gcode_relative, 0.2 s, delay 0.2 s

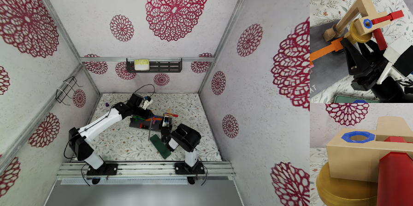R 346 -152 121, 100 -8 -5, -8 -100 -1, 28. L 296 -41 250, 22 -68 -70, -60 -66 45, 15. Camera -118 -61 887, 64 -1 -77, -1 -100 0

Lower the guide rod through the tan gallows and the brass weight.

T1 G91 G1 X1.6 Y-2.2 Z0.2 A0.1 B0.0 C-0.2 S0.0
T2 G91 G1 X0.0 Y0.0 Z0.0 A0.0 B0.0 C0.0 S0.0
